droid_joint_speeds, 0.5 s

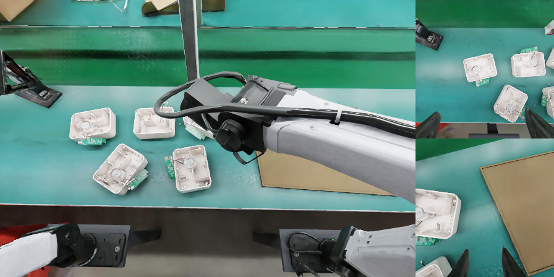R joints 53 100 79 -61 34 68, 285 -85 137, 52 -22 -83, -32 -95 5, 35. L joints 13 76 98 -84 6 11, 273 357 311, 49 1 -87, 1 -100 -1, 92. Camera 56 -7 552, 43 2 -90, 2 -100 -1

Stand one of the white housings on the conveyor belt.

[0.12, 0.36, 0.28, -0.07, 0.06, 0.27, 0.62, 0.00, 0.00, 0.00, 0.00, 0.00, 0.00, 0.00]
